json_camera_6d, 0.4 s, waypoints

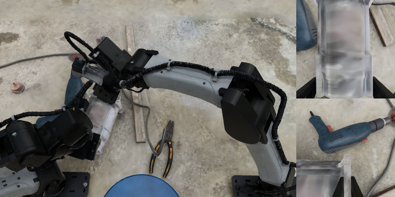R -152 -20 750, -57 25 78, 29 -83 47, 11. L -182 113 697, 18 5 98, 95 23 -19, 85. Camera 775, -1 -47 -88
{"right": {"position": [-0.152, -0.020, 0.750], "rotation": [-0.767, -0.499, -0.402, 0.292, -0.831, 0.474], "gripper": 0.011}, "left": {"position": [-0.182, 0.113, 0.697], "rotation": [0.239, -0.971, 0.007, 0.954, 0.234, -0.187], "gripper": 0.085}}

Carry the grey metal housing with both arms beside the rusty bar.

{"right": {"position": [-0.158, -0.073, 0.723], "rotation": [-0.754, -0.432, -0.495, 0.250, -0.886, 0.391], "gripper": 0.000}, "left": {"position": [-0.180, 0.059, 0.685], "rotation": [0.216, -0.970, -0.114, 0.966, 0.229, -0.120], "gripper": 0.045}}
